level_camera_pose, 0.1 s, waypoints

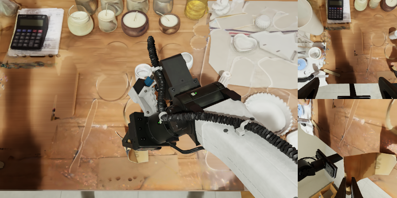R -46 505 161, -66 75 -4, 73 66 21, 8. L -323 307 241, 2 88 48, 100 -1 -1, 94. Camera 626, 0 88 47, 100 0 0
R489626290434575496573566521008 L419577310502588548600499499094

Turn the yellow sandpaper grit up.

R487622290428570497566570527005
